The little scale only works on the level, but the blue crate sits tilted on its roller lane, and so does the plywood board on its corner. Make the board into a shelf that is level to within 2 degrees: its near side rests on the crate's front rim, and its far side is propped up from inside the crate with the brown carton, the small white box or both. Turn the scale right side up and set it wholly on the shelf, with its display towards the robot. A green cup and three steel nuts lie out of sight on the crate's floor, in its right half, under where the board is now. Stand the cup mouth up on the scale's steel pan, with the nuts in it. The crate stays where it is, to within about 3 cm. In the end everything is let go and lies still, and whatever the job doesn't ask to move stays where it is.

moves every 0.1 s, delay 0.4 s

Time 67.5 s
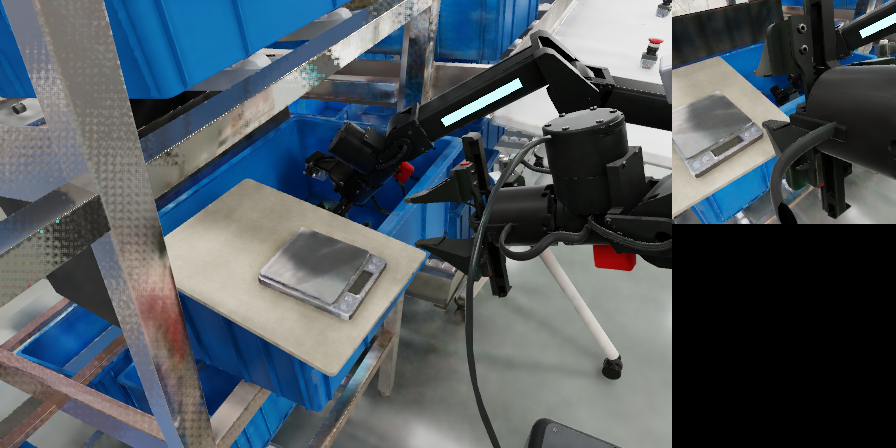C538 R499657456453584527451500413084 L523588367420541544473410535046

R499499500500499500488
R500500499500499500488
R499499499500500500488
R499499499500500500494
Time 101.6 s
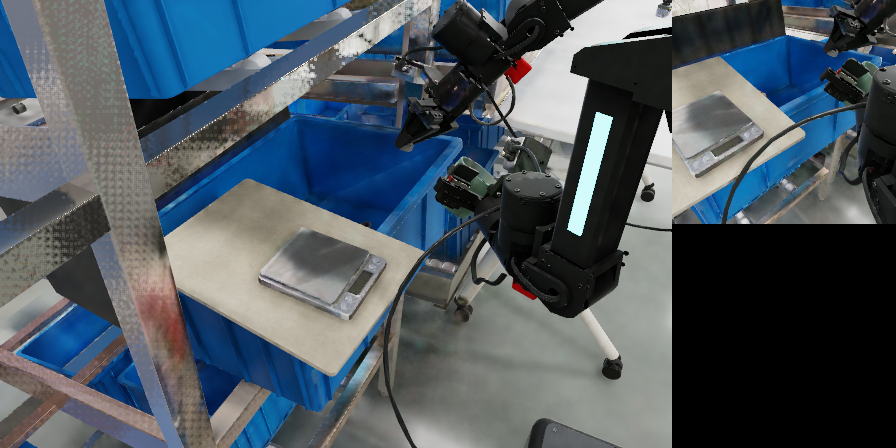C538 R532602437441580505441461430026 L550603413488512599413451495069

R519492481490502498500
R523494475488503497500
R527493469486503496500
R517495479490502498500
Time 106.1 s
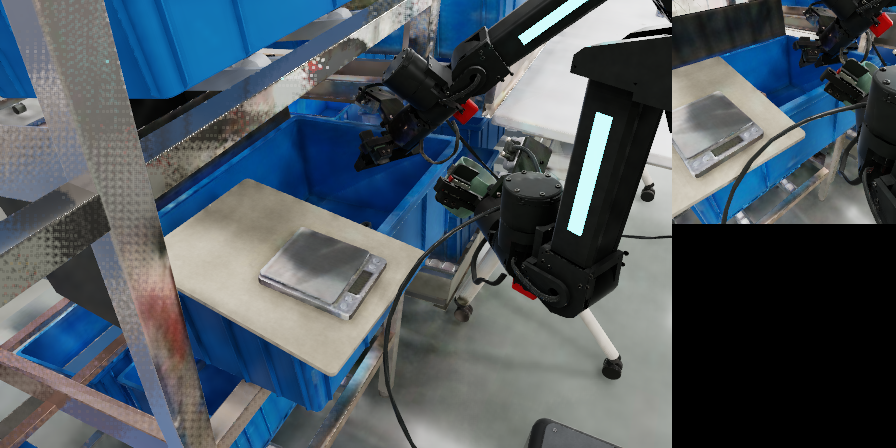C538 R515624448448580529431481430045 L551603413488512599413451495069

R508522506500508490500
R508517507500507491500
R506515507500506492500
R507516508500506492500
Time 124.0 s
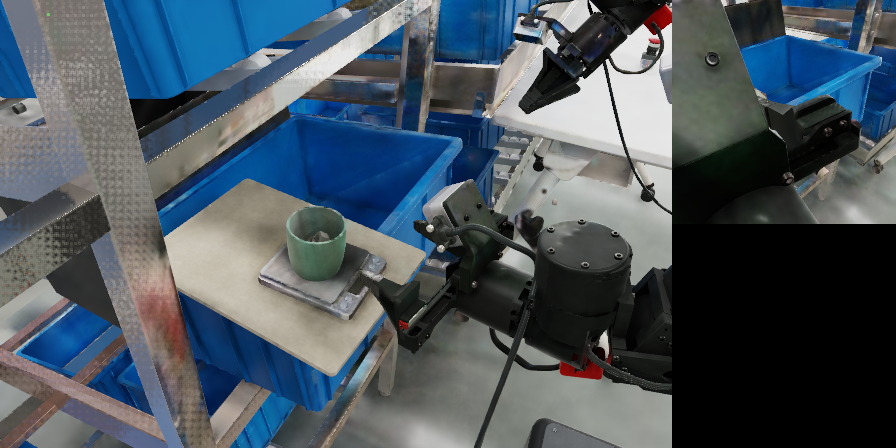C538 R571586433435575485458449425047 L515586355425513565435507424086

hold
hold
hold
hold
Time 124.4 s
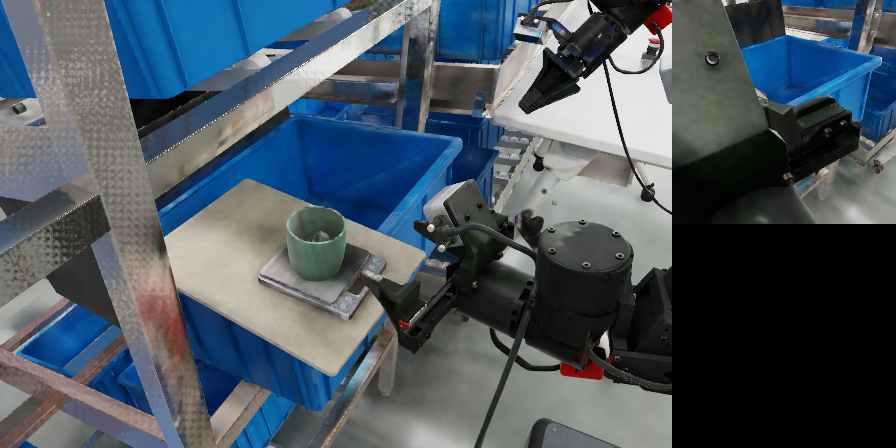C538 R571586433435575485458449425047 L516586355425512565435507424086

hold
hold
hold
hold
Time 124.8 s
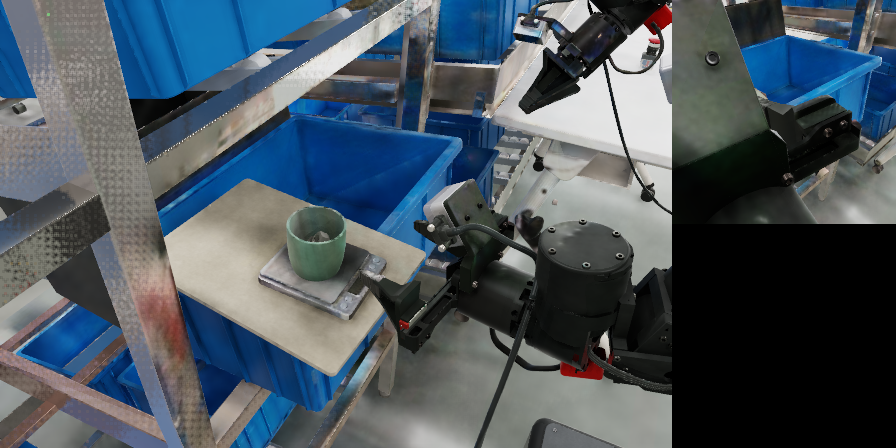C538 R571586433435575485458449425047 L516586355425512565435507424086

hold
hold
hold
hold
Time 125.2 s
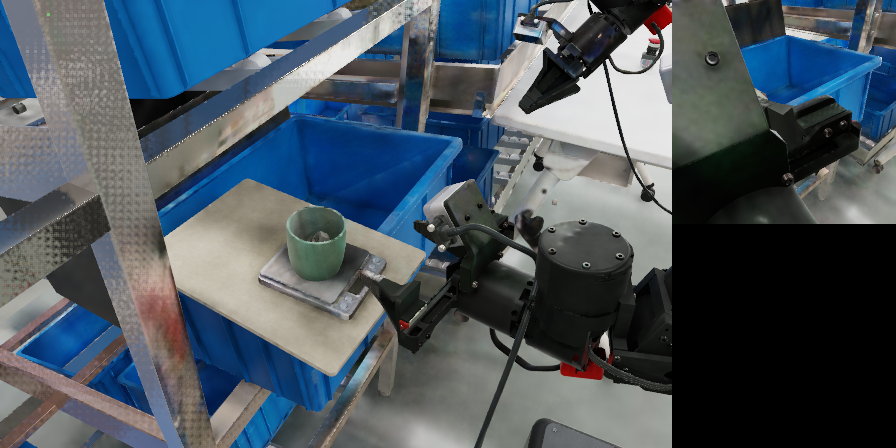C538 R571586433435575485458449425047 L515586355425512565435507424086

done
